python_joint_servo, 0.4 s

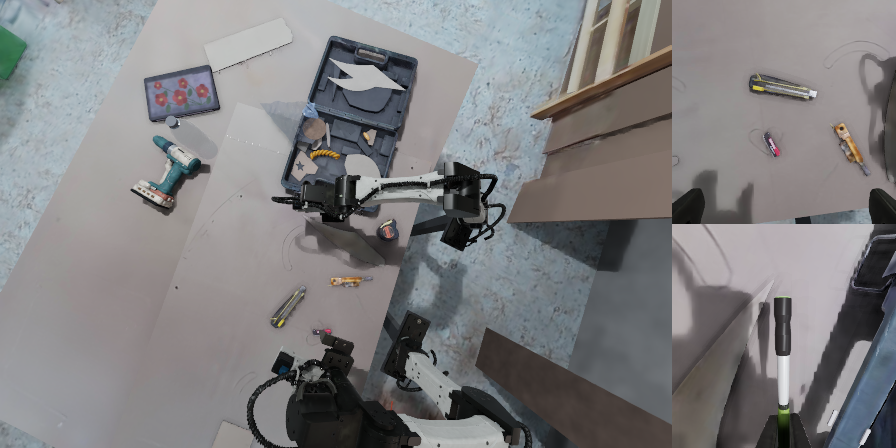R joints 23 122 95 -52 -2 -5, 416 -45 62, 18 12 -98, 47 -88 -2, 7. L joints 13 78 99 -83 6 12, 280 278 316, 47 0 -88, -1 -100 0, 94. Camera 337 56 938, 4 -8 -100, -90 -45 0
right.servo_j([0.399, 2.128, 1.665, -0.901, -0.040, -0.084])
right.gripper.move(0.007)
left.servo_j([0.230, 1.353, 1.720, -1.456, 0.108, 0.214])
left.gripper.move(0.094)

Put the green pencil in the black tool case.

right.servo_j([0.262, 2.007, 1.592, -0.844, -0.022, -0.077])
right.gripper.move(0.000)
